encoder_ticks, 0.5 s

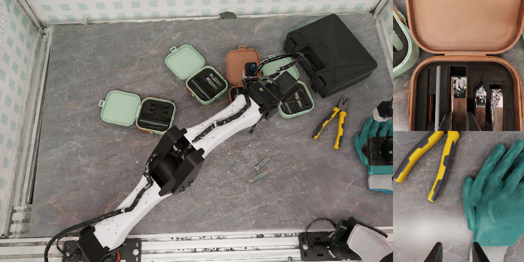R joints -28 66 48 -53 -10 -28, 222 -393 101, 34 1 -94, 0 -100 0, 30. L joints -53 151 138 -59 -26 -52, 406 -102 26, 52 6 -85, 7 -100 -3, 16. Camera -20 47 880, 37 1 -93, -3 -100 -2
1725,2801,2590,1445,1933,1734,30,1448,3771,3621,1373,1748,1456,16

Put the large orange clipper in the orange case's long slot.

1725,2801,2590,1445,1933,1734,30,1452,3760,3611,1393,1745,1460,9
